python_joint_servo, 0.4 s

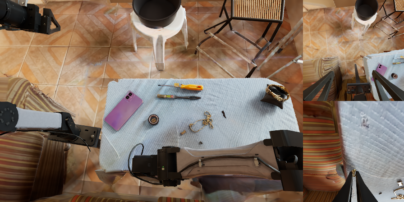R joints 100 122 92 -60 1 3, -66 -8 18, 1 -2 -100, 99 11 1, 9. L joints 11 77 99 -85 7 12, 276 436 304, 47 -3 -88, -4 -100 1, 92. Camera -84 -1 715, 35 14 -93, 16 -98 -9
right.servo_j([1.737, 2.130, 1.598, -1.048, 0.017, 0.049])
right.gripper.move(0.009)
left.servo_j([0.199, 1.336, 1.732, -1.476, 0.130, 0.206])
left.gripper.move(0.092)

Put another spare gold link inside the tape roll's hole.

right.servo_j([1.631, 2.115, 1.772, -1.183, 0.037, -0.134])
right.gripper.move(0.000)
